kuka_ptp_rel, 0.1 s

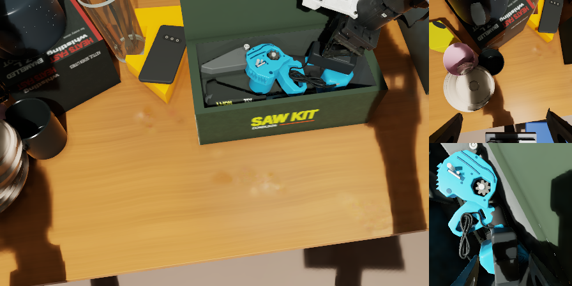R joints 5 134 131 -72 -24 -64, 502 -184 145, 20 44 -88, 95 -32 6, 56. L joints 12 78 98 -85 6 11, 274 342 304, 43 -1 -90, 0 -100 1, 92. Camera -1 -1 711, 45 4 -89, 3 -100 -4

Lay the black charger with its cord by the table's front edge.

R: PTP_REL {A1 -0.18, A2 1.50, A3 2.39, A4 -2.04, A5 0.10, A6 -1.30}
R: GRIP(55.9)
